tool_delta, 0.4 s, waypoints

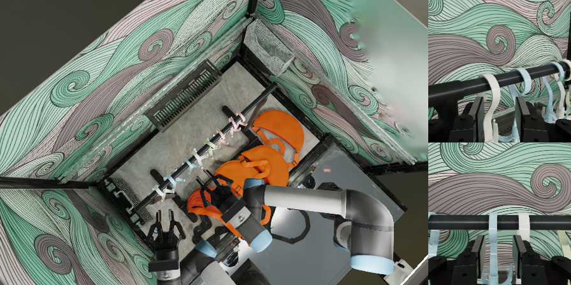R -36 969 42, -67 0 74, 74 0 67, 25. L -166 965 -85, -9 0 100, 100 0 9, 28. Camera 1645, 0 99 17, 100 0 0

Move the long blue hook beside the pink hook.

R499493541500500500499 L496500499500500500501
